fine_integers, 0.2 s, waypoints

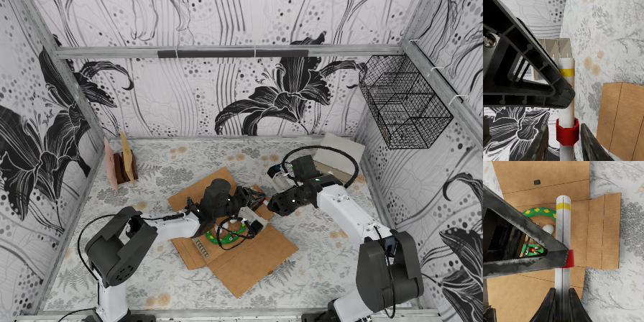R 321 -138 139, 22 55 -80, 60 -73 -34, 13. L 349 -104 137, 39 -86 -33, -22 26 -94, 33. Camera -117 -38 910, 63 0 -78, -1 -100 0
32090,-13819,13860,-24810,-7569,-5307,1337,34852,-10350,13685,-6162,23373,-16970,3314

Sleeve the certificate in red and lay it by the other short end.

32096,-13815,13864,-24807,-7570,-5311,0,33685,-8094,14387,-6132,23383,-16954,3384
